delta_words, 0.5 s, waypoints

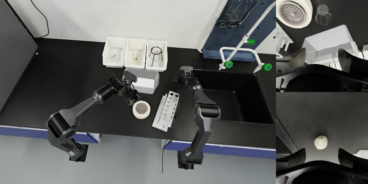R 338 869 607, 5 77 64, -100 0 8, 67. L -35 738 430, 31 84 45, -83 0 56, 68. Camera 922, 2 87 50, 100 -2 0

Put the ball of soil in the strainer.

R right 3 down 26 away 17 tipnear 4 L left 12 down 13 away 74 ccw 8 tipleft 1 close 17
